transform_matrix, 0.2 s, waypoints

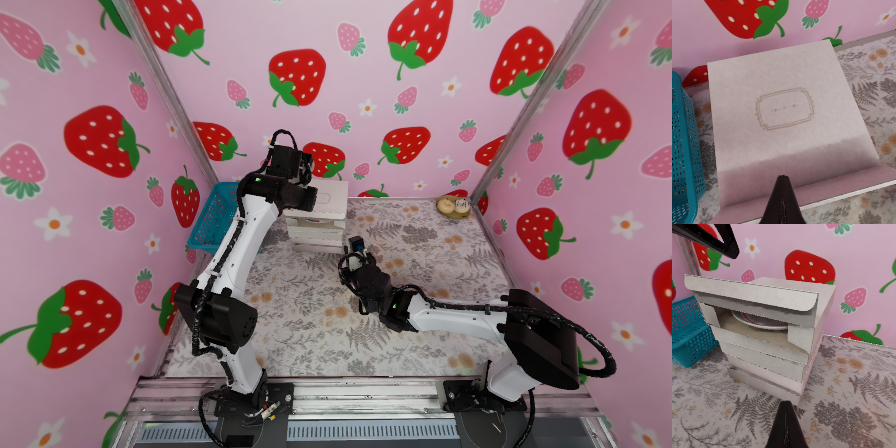R 336 55 208, 93 32 -16, 33 -94 1, 0. L 463 172 296, 64 -22 -74, -33 -94 0, 0. Camera -51 89 798, 64 -1 -77, -1 -100 0
right matrix: 0.153 0.329 0.932 0.336 0.060 -0.944 0.324 0.055 0.986 0.006 -0.164 0.208; gripper: 0.000
left matrix: 0.699 -0.327 0.636 0.463 -0.240 -0.945 -0.222 0.172 0.674 0.003 -0.739 0.296; gripper: 0.000

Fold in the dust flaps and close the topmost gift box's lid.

right matrix: 0.154 0.329 0.932 0.336 0.059 -0.944 0.324 0.056 0.986 0.005 -0.164 0.208
left matrix: 0.724 -0.327 0.607 0.464 -0.251 -0.945 -0.210 0.169 0.643 0.000 -0.766 0.287
